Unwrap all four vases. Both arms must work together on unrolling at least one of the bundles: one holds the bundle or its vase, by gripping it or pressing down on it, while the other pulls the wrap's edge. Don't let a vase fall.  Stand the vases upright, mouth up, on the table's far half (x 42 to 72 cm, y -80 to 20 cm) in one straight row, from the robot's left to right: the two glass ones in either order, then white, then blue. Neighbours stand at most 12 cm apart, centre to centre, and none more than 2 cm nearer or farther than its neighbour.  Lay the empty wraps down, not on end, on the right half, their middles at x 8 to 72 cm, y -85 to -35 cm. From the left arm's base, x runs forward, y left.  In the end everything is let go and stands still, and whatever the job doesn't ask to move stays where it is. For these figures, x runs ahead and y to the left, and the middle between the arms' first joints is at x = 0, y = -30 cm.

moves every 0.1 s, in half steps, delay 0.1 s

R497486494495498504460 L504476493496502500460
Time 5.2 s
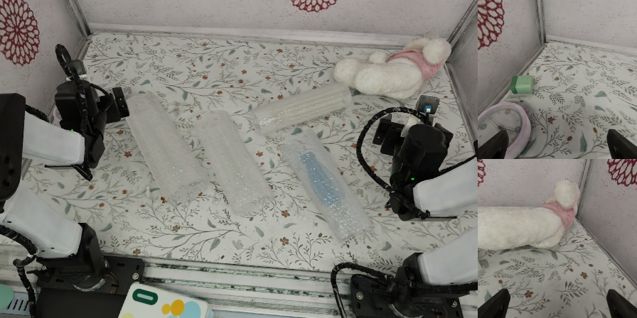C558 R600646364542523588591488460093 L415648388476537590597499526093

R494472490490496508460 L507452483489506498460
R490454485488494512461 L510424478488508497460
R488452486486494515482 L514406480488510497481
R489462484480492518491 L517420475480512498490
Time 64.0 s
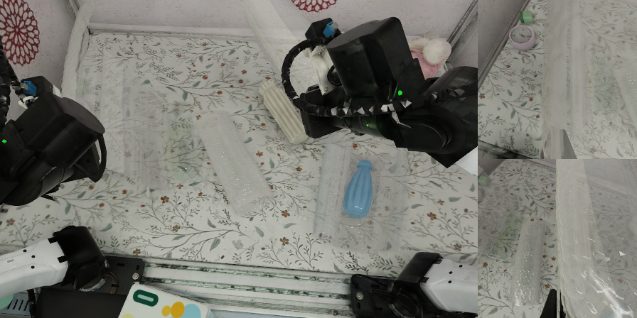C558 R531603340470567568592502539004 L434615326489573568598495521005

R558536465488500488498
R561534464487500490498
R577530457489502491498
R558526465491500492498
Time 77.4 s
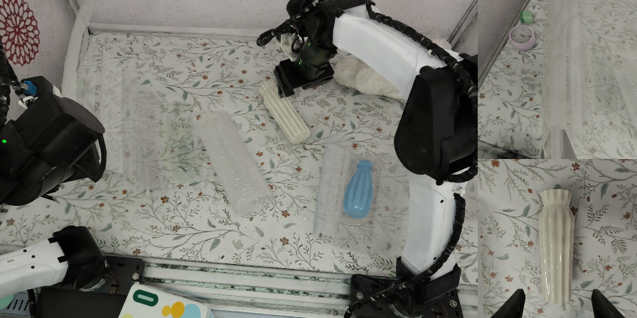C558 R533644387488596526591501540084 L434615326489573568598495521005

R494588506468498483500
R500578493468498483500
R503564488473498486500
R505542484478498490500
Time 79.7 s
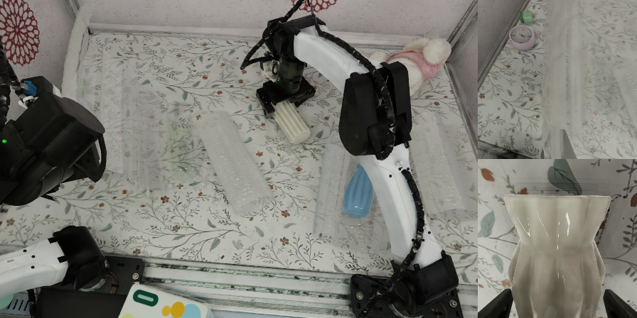C558 R530669391498600505591499542086 L434615326489573568598495521005

R504502493
R503502495
R502502497
hold
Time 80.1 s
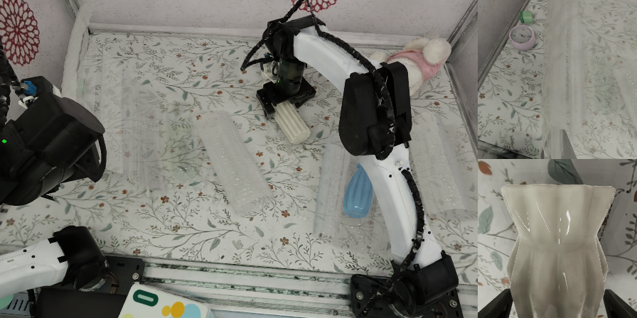C558 R531669390499600504591499542086 L434615326489573568598495521005

hold
hold
hold
hold
R499498502502500501460
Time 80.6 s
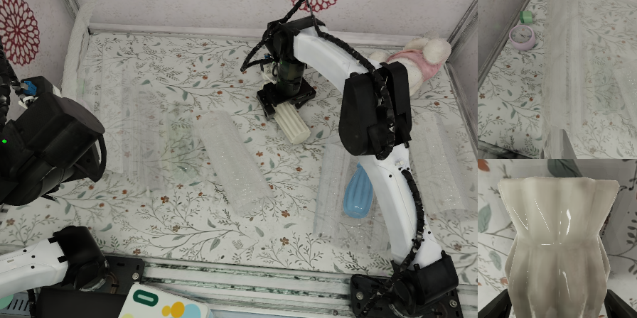C558 R531669389499600503591499542086 L434615326489573568598495521005

R499498502502500501460
R499498502502500501460
R501496503502500501460
R501496503502500501460
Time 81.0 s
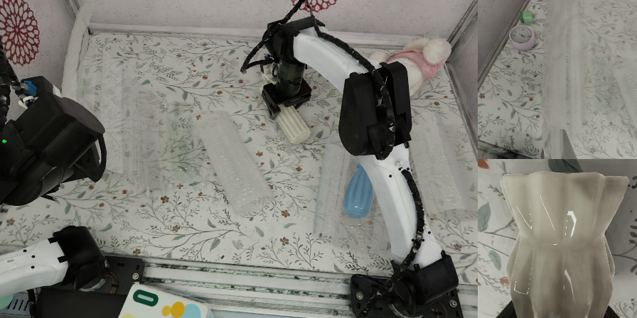C558 R531670389499600503591500542057 L434615326489573568598495521005

R501496503502500501460
R500450504515500506490
R500402504527500514490
R496366511542500520490
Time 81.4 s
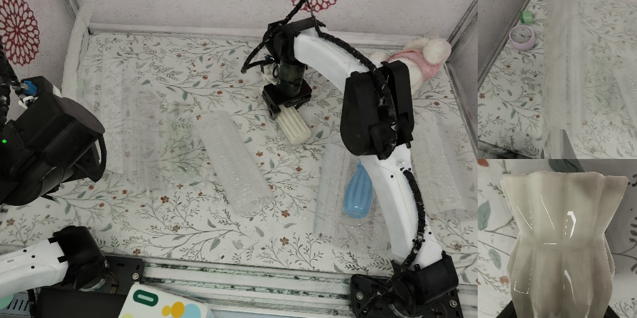C558 R532669387499600503591500542057 L434615326489573568598495521005

R486330531556500524490
R481350544551500523490
R478370557556502524490
R479398555554504523490
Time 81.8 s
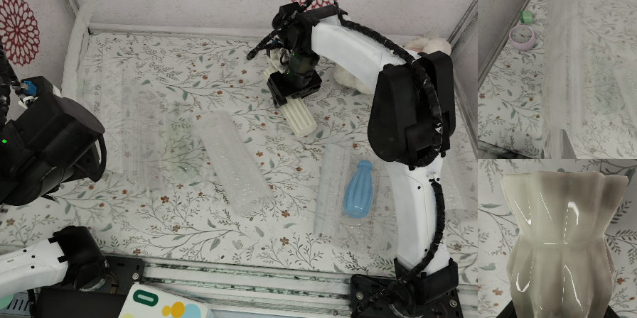C558 R531653387492598519591499542057 L434615326489573568598495521005

R482412554557506522490
R478398568565508524490
R472378583574510528490
R469366591579510531490
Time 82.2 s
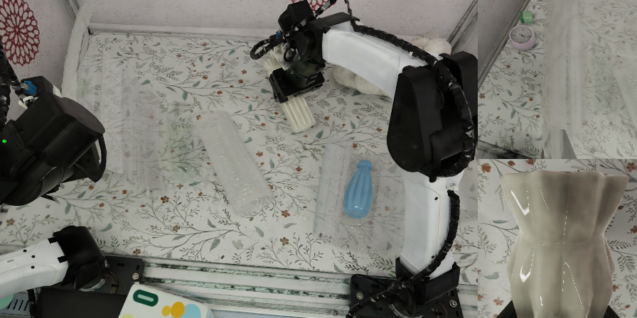C558 R531650389488593534591497541057 L434615326489573568598495521005

R474378580565508527490
R473378577565508527490
R473376577570510527490
R472378579576510529490
